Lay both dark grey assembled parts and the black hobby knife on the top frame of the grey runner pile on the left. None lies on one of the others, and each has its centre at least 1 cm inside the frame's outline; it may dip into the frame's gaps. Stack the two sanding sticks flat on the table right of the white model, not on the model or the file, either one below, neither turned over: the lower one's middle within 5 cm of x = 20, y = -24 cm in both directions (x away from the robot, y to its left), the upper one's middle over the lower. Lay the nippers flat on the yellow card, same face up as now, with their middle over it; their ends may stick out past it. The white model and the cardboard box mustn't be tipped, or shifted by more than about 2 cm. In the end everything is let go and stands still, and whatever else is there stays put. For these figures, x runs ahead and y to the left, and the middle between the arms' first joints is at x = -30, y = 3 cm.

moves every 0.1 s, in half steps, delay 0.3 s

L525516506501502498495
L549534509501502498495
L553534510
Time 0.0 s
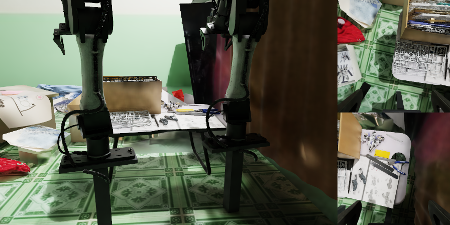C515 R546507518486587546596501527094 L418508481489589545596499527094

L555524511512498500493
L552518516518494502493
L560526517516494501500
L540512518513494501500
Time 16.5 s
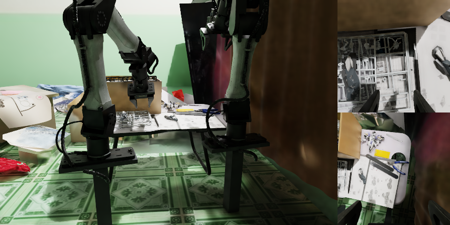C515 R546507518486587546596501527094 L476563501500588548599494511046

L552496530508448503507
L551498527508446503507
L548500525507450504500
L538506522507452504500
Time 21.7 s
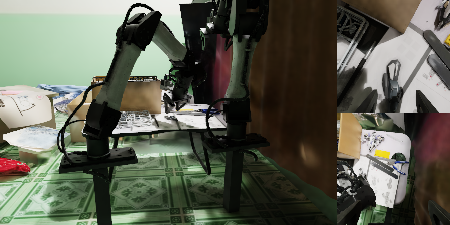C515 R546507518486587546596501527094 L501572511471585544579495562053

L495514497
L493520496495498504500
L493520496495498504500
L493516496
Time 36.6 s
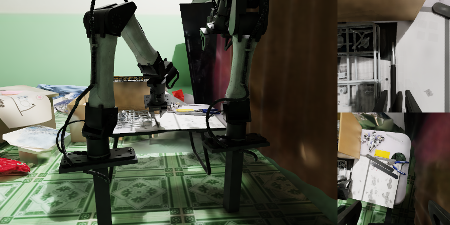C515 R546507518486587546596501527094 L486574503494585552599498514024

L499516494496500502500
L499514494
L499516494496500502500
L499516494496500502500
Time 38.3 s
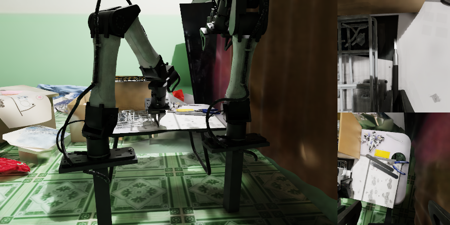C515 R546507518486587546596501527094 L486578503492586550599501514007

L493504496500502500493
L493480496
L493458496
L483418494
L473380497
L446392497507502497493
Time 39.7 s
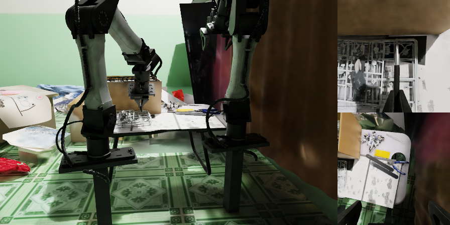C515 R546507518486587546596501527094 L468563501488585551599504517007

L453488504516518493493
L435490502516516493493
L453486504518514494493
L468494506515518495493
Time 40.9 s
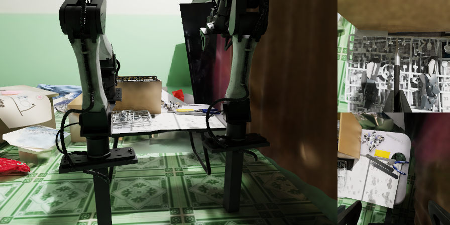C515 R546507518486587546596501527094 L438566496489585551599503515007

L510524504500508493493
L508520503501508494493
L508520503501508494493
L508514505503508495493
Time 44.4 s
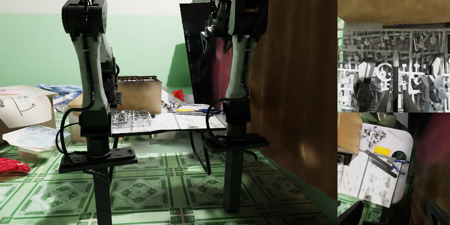C515 R546511519485589543593498536088 L439571496492588547599502512018

R493540538506454494495 L506430468500496496519
R493548538506450494495 L505448451493492496519
R494560539504444493492 L506442442492488495529
R494568539503442492494 L504430444496484495520
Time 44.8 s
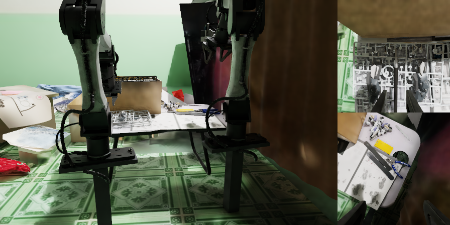C515 R546520524480590538581494558079 L439558497492586550599502513035

R493566541504440490492 L501428442495482497529
R493564538505440492495 L502434437494482499519
R493564538505438492492 L501444442492484497521
R495566535503440492495 L501452446494486499512
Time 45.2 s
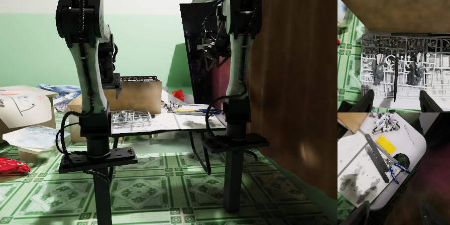C515 R546528529477592532566491574070 L439551491491587548598500518067

R495568535503440492492 L499470460494488499507
R496568533500440493495 L500482469496492500500
R496566533501440494492 L498488480
R495562535501440494495 L500488486
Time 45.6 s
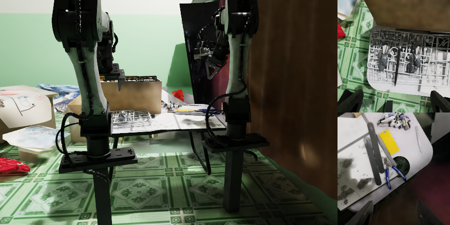C515 R546538534475593526542487590060 L439543485489589545597500524092

R496556537504440493492 L499486490
R496550540507440493495 L500484493
R496552537505440492492 L500484493
R497556536504440490495 L500484493
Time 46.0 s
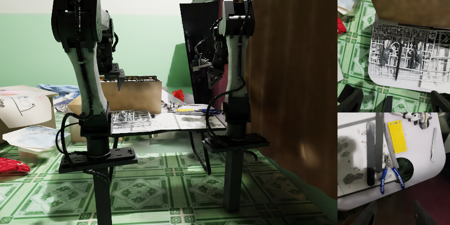C515 R546551539474595515512488599049 L439543483488590542596500526092

R498540525503456492500 L499484494
R499540516500460493500 L499484494
R498538511500464493500 L500482496
R496536510497468493500 L500482496
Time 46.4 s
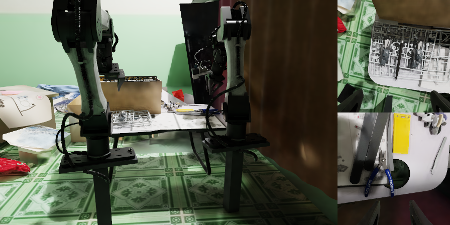C515 R547558544474596511489486598042 L439543482488590541596500526092

R495538504494476494500 L500484496
R494534501490484496500 L500484496
R494530499492490497500 L500484493
R495528497489492498500 L500484493
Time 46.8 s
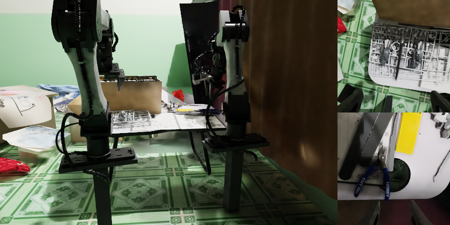C515 R547563546475596508475486596042 L439542482488590542596500527092

R494528494489494498500 L501484494
R495528492489494498500 L500484496
R495528492487494499500 L500484496
R495524492489494498500 L500484496
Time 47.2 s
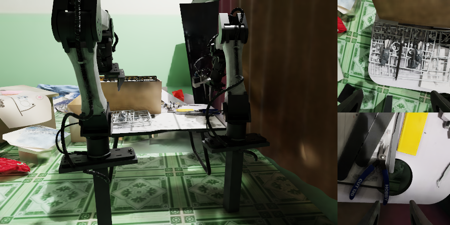C515 R547567547475597505472487595042 L439542482488590541596500527092

R495520492491496499500 L499484494
R495514490491496499500 L499484494
R495512490491496499500 L500486496
R495512490491496499500 L500486496
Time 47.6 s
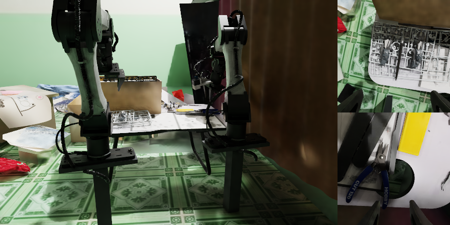C515 R547569547475597503471490595042 L439542482488590541596500527092

R495512490491496499500 L500486496
R495512490491496499500 L500486496
R495512490491496499500 L500486496
R494510487491496499500 L500486496
R495506485494496499500 L499488497
R499500487494498499500 L499494497
R501500487
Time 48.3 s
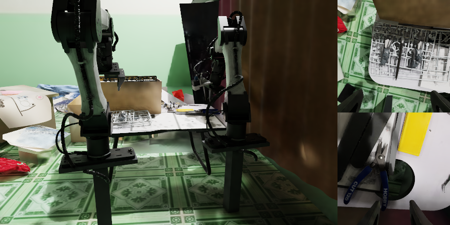C515 R547571548475597502471490595042 L439542482488590542596500527092

R501500487
R500500486
R500500486
R500500486
R500500486
R500500486
R500500488
R499500490
R500498493
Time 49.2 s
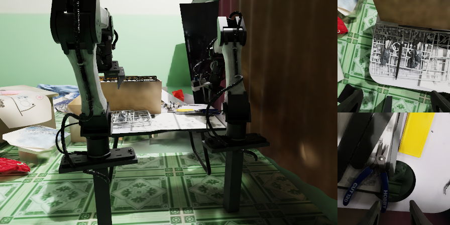C515 R546571548476597501470491595042 L439540482488589543596500527092

R500500496
hold
hold
hold
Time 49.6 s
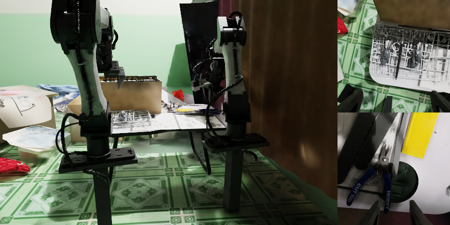C515 R546571546476597500470493595042 L439540482488589543596500527092

R497504493
R495508492497498501500
R493512489496496500500
R494514487494496501500
R495520485493498500500
R498526485490500501500
R498524485492500502500
R498526485490500501500
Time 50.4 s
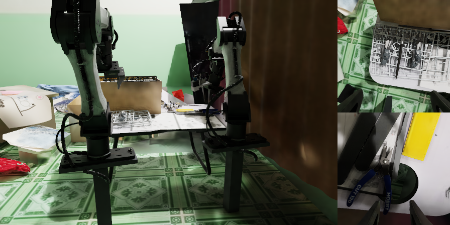C515 R546571546476597499468493594042 L439540482488589543596500527092

R498526485490500501500
R498524485490500501500
R498526485490500501500
R498524485492500502500
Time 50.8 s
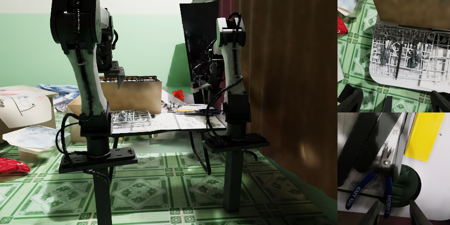C515 R545573546476597497468495595042 L439540482488589543596500527092

R498520485493500500500
R498522485493500500500
R499526483490500501500
R499528483490500501500
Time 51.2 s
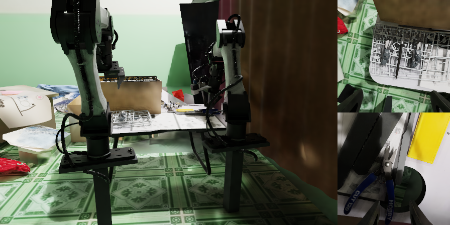C515 R545575545476597495468497595042 L439540482488589543596500527092

R499530483490500501500
R499526483490500501500
R499522483493500500500
R498520485493500500500
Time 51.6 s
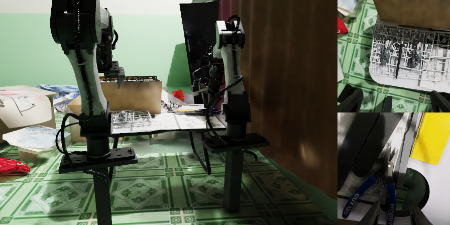C515 R545578545476597492468500595042 L439540482488589543596500527092

R500516486494500501500
R500514486
R500514486
R500514486
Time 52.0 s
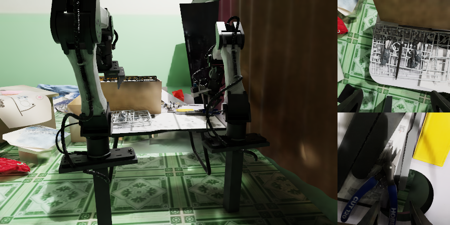C515 R545579544476597491468501595042 L439540482488589543596500527092

R499514487
R500514486
R499514487
R499514487
R500500500500500500500
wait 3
R501500498500500500472
R501500498500500500472
R501500498500500500472
R501500498500500500485
R501500498500500500489
R501500498500500500490
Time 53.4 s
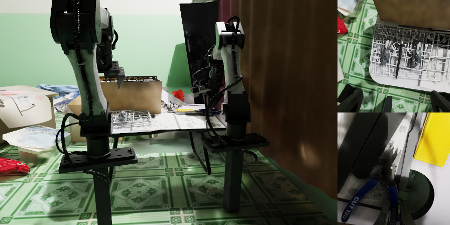C515 R545579544476597491468501595011 L439540482488589543596500527092

R501500498500500500490
R501480498
R501462498
R479436511502504501490
R459412524506508501490
R434424537511514502490
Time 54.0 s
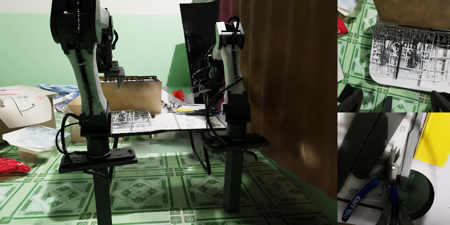C515 R545579544476597490467502595011 L439540482488589543596500527092

R418450536510518504490
R419472532508522505490
R431488535507524504490
R445502539507524504490
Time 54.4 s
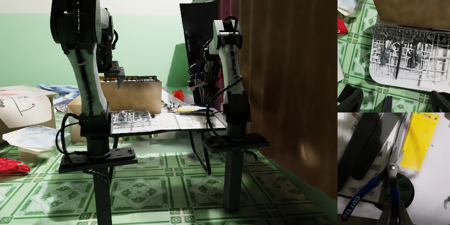C515 R539571548476597493467498595011 L439540482488589543596500527092

R455510545508522505490
R466512543508518505490
R476512539508514505490
R482508536508512505490
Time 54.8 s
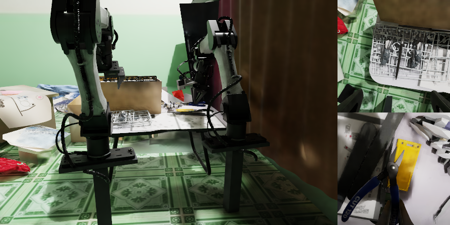C515 R529571548477597493473500596011 L439540482488589543596500527092

R486508534508510505490
R485508531506508506490
R486508529506506506490
R486508529506506506490
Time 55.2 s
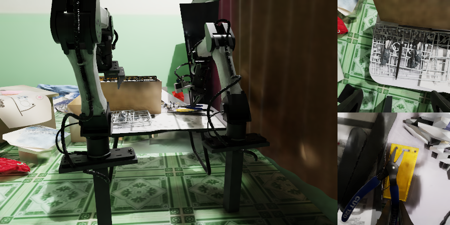C515 R527575549477597492477502597011 L439540482488589543596500527092

R487504525506506506490
R486498526508506505490
R487498525507506504490
R487498525507506504490
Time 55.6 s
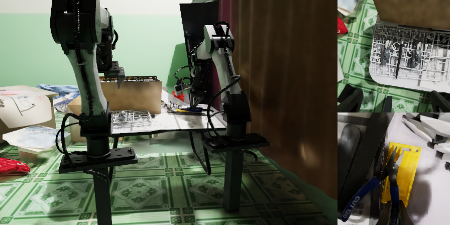C515 R527578549477597490477504597011 L439540482488589543596500527092

R487498525508506505490
R488498523507506504490
R488498523506506506490
R488498523506506506490
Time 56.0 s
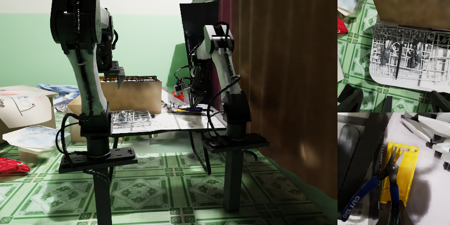C515 R527578550477597491478504597011 L439540482488589543596500527092

R488498523507506504490
R487498520506506506490
R487498520506506506490
R487498520506504506490
R487498520506504506490
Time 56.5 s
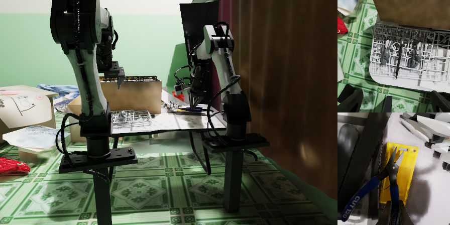C515 R527578550477597491478504597011 L439540482488589543596500527092

R487498520506504506490
R487498520506506506490
R487498520506506506490
R488498519506504506490
R488498519506504506490
R488498519506504506490
R488498519506504506490
R488498519506504506490
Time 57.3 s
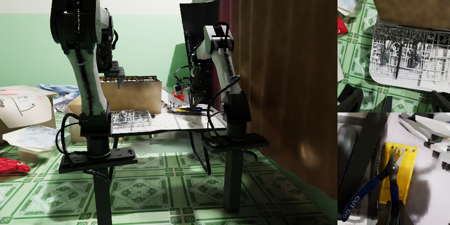C515 R527578550477597491478504598011 L439540482488589543596500527092

R488498519506504506490
R489498517507504504490
R492498514505502503490
R494498510
R494498506
R494498506
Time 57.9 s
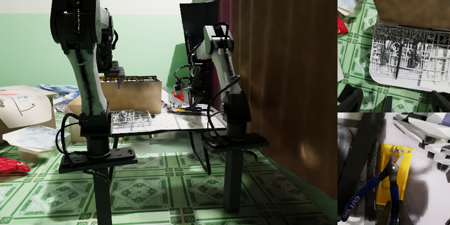C515 R526578552476597492479503598011 L439540482488589543596500527092

R495498504
R495498504
R495498504503500502514
R495498504502500501513
R496498502502500501511
hold
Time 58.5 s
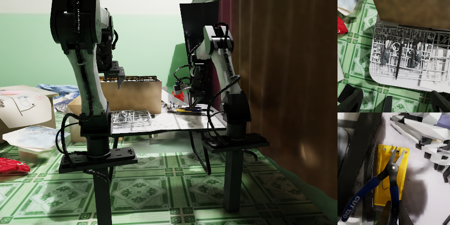C515 R526578552476597493480502598012 L439540482488589543596500527092

hold
hold
R497478501
R497458501
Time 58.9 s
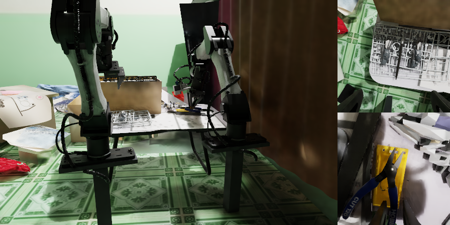C515 R526578553476597494480501598023 L439540482488589543596500527092

R505428492502504501500
R514408471499508497500
R532422437500520493500
R546426418507532488500
R545444432510528487500
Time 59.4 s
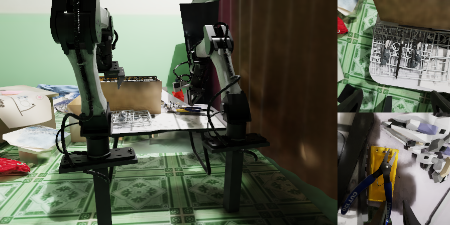C515 R525574554475597496481499598023 L439540482488589543596500527092

R551464449518532483507
R559480459522536481507
R556490460517530480500
R560480460522534481500
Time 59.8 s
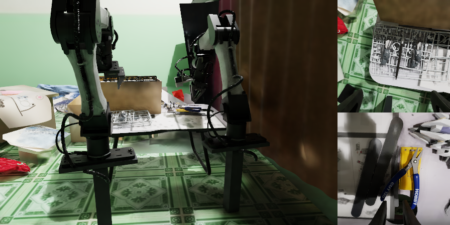C515 R528566543477597499492499600026 L439540482488589543596500527092

R563476467525536478500
R563480464522534481500
R560486472520532479505
R555496480519530481505
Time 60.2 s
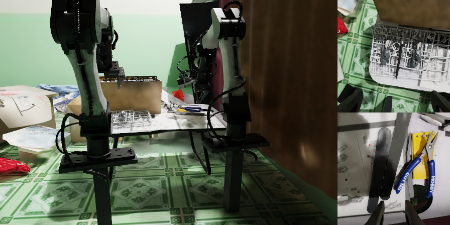C515 R533567534483598504504496600030 L439540482488589543596500527092

R554502477514528481500
R548498483513524482500
R540498492511518486500
R534500498507512488500
